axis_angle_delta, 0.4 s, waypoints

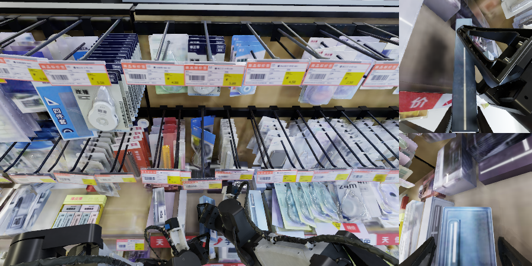R 252 -72 54, 72 41 -56, -3 -79 -61, 76. L 160 -52 62, 73 -55 -42, -3 -63 78, 25. Camera -94 -14 749, 72 -5 -69, -5 -100 1

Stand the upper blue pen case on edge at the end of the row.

right position: 0.0 -1.2 3.1; rotation: -0.88 0.45 -0.15 0.5; gripper: 7.7
left position: -0.1 0.4 0.1; rotation: 0.95 0.32 0.00 2.6; gripper: 1.4
